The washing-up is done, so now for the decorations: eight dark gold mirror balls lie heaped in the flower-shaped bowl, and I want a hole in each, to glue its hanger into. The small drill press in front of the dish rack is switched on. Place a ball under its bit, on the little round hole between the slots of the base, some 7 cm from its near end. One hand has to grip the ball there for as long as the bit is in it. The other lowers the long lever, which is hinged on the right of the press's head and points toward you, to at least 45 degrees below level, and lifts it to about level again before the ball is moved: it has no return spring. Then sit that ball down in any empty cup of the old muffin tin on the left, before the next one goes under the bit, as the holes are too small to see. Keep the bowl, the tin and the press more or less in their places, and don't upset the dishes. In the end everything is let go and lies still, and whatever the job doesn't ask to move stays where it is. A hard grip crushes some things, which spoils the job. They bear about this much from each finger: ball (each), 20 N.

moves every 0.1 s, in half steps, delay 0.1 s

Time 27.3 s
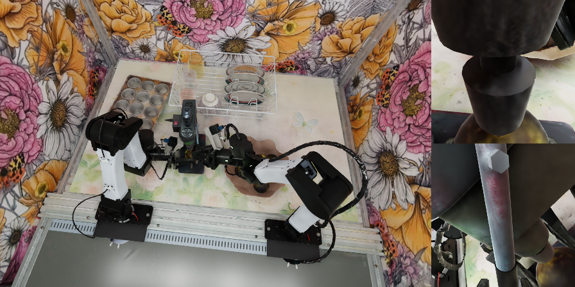C563 R482696337407526525536562569022 L481714345599516505505498400057

hold
hold
hold
R502484491488506505500
R501468483474514512500
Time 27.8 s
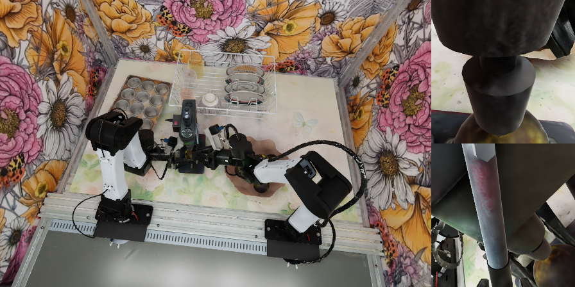C563 R482697337407527526537563568022 L481714345599516505505498400057

R502452473466520516500
R504440467460524519500
R504434467460524519500
R503434471460526519500
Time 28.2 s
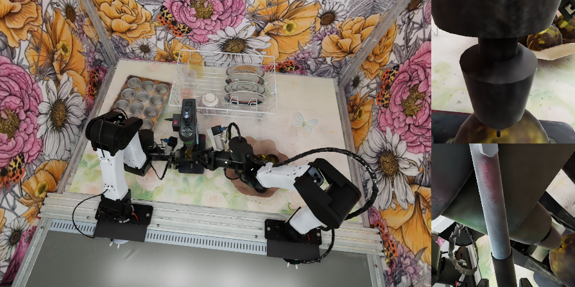C563 R482693334409527531540575553022 L481714345599516505505498400057

R504432477460528519500
R504430480462528517500
R502424486463526516500
R498416490466526516500
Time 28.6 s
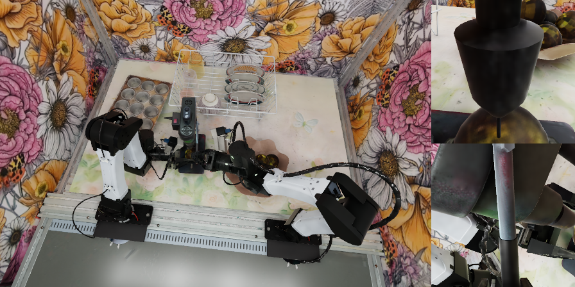C563 R483685329412528538541585532022 L481714345599516505505498400057

R493412496476518516500
R490410497487512518500
R490424499496506517500
R492436501503504515500
